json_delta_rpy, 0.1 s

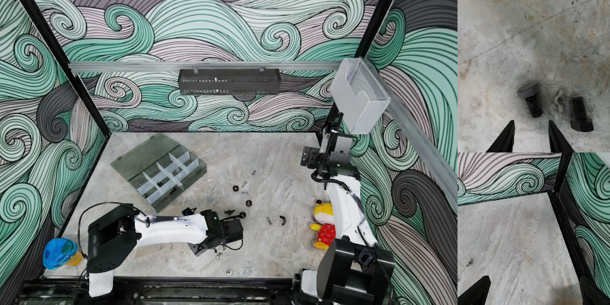R 400 -400 245, 76 -15 -64, -20 -98 0, 92. L 176 29 45, 32 28 -91, 65 -76 -1, 35. Camera -109 -85 866, 64 1 -76, 1 -100 -1

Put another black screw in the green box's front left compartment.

{"left": {"position": {"x": 0.2, "y": 0.1, "z": -3.6}, "rotation": {"roll": -0.1, "pitch": 0.0, "yaw": 0.0}, "grip": 0.39}}
